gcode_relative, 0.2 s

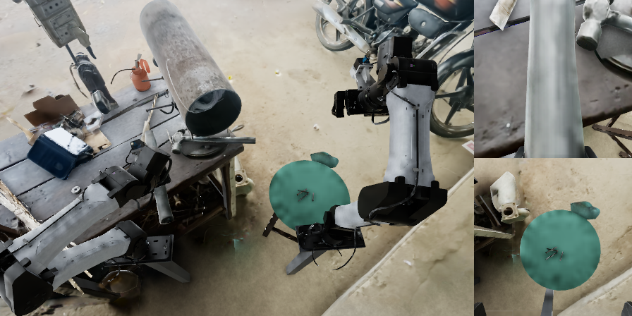R 274 -354 301, 45 2 -89, -1 -100 -3, 95. L 207 237 134, 61 6 -79, 26 -96 12, 37. Camera -194 -8 848, 52 -2 -85, -7 -100 -2

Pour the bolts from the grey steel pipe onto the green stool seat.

T2 G91 G1 X16.8 Y22.9 Z-4.5 A0.7 B0.3 C2.7 S0.0
